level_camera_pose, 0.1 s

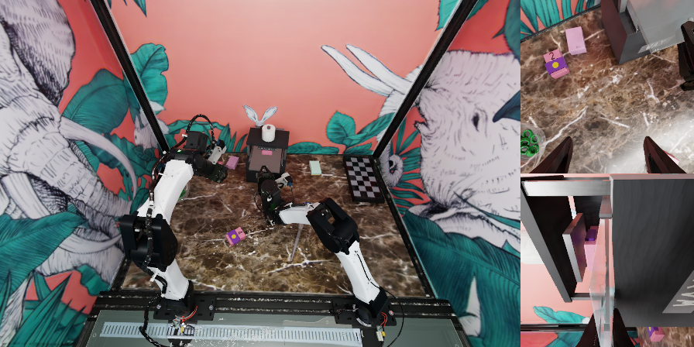R 23 713 624, -8 1 100, 0 100 -1, 8. L -161 652 548, 26 83 49, 88 -1 -47, 69. Camera 863, 1 77 64, 100 -1 0
R506678406492501600500600499008 L460663387526583549588499453069

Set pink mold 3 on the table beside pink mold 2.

R506673402492498600499600502000 L461661388523584549590500457070
